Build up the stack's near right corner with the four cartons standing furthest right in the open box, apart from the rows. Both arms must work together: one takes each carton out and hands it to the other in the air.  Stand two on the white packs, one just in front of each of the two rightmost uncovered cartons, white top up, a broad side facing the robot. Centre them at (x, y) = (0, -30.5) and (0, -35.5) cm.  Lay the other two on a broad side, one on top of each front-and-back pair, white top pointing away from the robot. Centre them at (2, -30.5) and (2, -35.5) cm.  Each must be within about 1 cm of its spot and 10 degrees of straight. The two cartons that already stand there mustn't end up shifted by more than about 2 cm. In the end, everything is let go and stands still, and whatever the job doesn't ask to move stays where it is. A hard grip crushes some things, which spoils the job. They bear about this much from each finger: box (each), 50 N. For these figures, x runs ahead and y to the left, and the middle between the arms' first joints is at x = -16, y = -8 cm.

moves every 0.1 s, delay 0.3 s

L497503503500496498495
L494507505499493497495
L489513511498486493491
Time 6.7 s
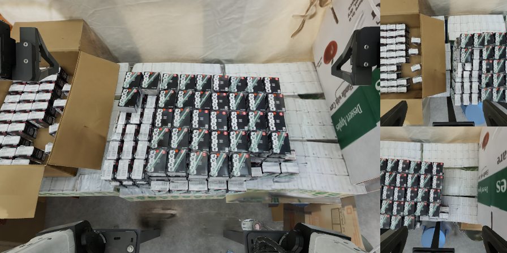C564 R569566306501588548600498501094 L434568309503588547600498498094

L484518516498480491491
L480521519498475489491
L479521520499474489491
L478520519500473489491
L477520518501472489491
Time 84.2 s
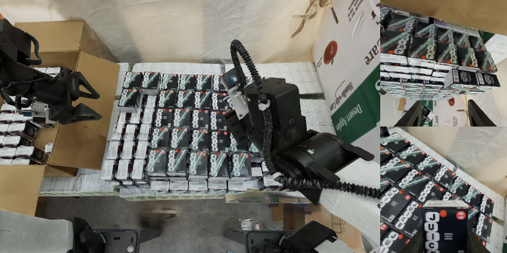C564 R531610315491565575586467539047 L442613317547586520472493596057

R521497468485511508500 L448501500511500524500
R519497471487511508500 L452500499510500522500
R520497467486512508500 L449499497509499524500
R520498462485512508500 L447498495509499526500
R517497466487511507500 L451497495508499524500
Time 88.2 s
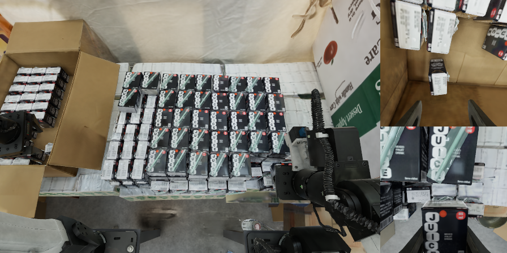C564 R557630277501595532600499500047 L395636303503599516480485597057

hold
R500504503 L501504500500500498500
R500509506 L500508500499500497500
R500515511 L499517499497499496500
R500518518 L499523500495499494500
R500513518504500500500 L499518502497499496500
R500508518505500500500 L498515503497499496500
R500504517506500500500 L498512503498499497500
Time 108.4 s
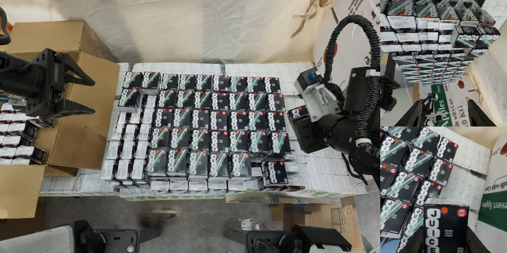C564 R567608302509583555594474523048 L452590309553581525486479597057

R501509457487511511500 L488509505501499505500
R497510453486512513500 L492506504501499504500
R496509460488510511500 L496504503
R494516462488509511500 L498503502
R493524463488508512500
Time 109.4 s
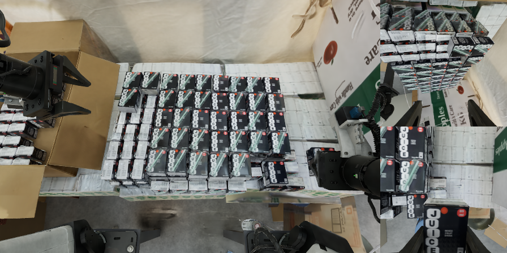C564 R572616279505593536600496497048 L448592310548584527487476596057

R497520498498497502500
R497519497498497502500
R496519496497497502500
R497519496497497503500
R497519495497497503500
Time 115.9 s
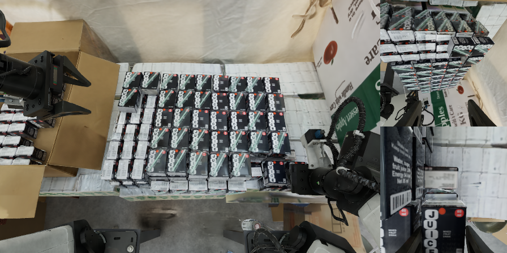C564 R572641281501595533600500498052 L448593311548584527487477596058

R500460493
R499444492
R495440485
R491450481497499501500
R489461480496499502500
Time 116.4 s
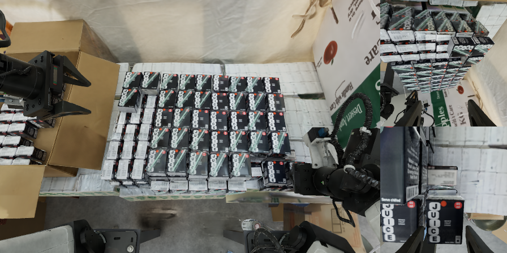C564 R572632281502594534600499498052 L448593311548584527487477596058

R491479483495499502500
R493488487496499502500
R496492491
R497491495
R498490498
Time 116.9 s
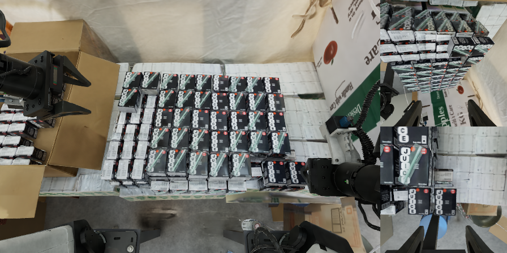C564 R570619277501595533600499498052 L448593311548584527487477596058

R499490499
R500491500
R499494500
R499498499
hold
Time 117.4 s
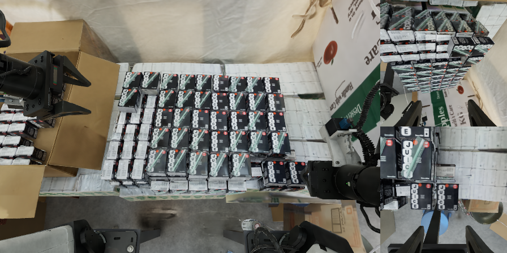C564 R570618276501595532600500498052 L448593311548584527487477596058

hold
hold
hold
hold
hold
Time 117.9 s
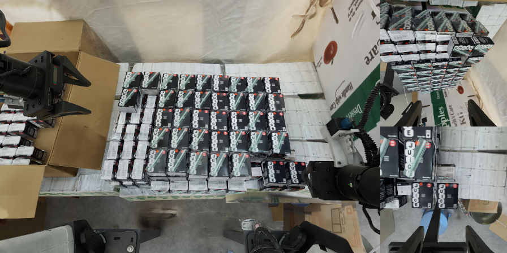C564 R570617276501595532600500499052 L448593311548584527487477596058

hold
hold
hold
hold
hold
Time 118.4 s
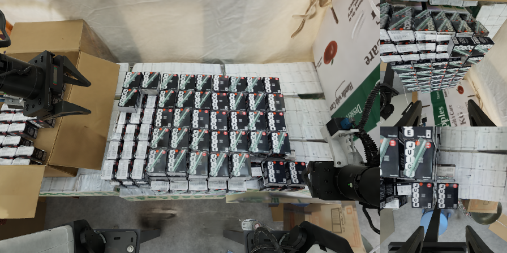C564 R570617276501595532600500499052 L448593311548584527487477596058

hold
hold
hold
hold
hold
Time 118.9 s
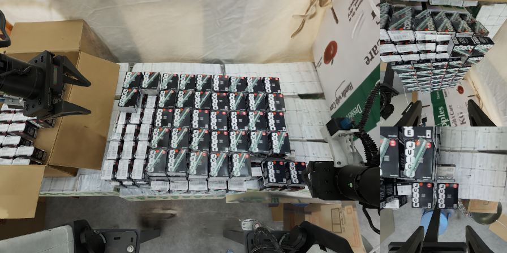C564 R570617276501595532600500499052 L448593311548584527487477596058

done
